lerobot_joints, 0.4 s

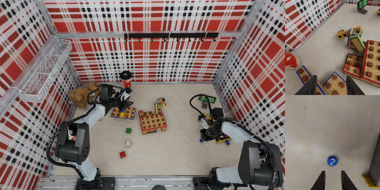R joints -6 80 43 -44 -4 -23, 245 -317 55, 16 6 -98, 30 -95 -1, 27. L joints -9 97 66 -8 37 37, 434 134 181, 51 -69 -51, -84 -52 -15, 47. Camera -122 57 899, 64 0 -77, -1 -100 -1
{"right_j1.pos": -6.2, "right_j2.pos": 80.3, "right_j3.pos": 43.4, "right_j4.pos": -44.1, "right_j5.pos": -4.1, "right_j6.pos": -23.3, "right_grip.pos": 29, "left_j1.pos": -8.7, "left_j2.pos": 97.5, "left_j3.pos": 65.5, "left_j4.pos": -7.8, "left_j5.pos": 36.7, "left_j6.pos": 36.9, "left_grip.pos": 51}

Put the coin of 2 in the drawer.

{"right_j1.pos": -5.9, "right_j2.pos": 81.3, "right_j3.pos": 41.6, "right_j4.pos": -41.4, "right_j5.pos": -3.9, "right_j6.pos": -24.5, "right_grip.pos": 28, "left_j1.pos": -8.7, "left_j2.pos": 97.5, "left_j3.pos": 65.5, "left_j4.pos": -7.8, "left_j5.pos": 36.7, "left_j6.pos": 36.9, "left_grip.pos": 52}
